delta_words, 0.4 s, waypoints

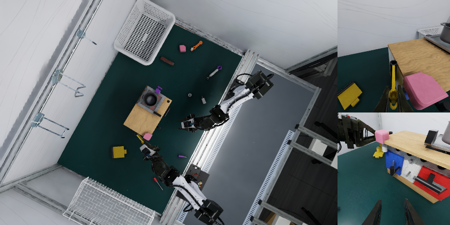R 62 1221 -17, -92 35 -15, -16 -1 99, 36. L -137 1187 -109, -63 26 73, 76 2 65, 14. Camera 1378, 0 100 4, 100 0 0

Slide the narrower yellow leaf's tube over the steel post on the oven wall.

R right 0 open 1 L left 1 down 2 near 1 tipaway 1 close 14
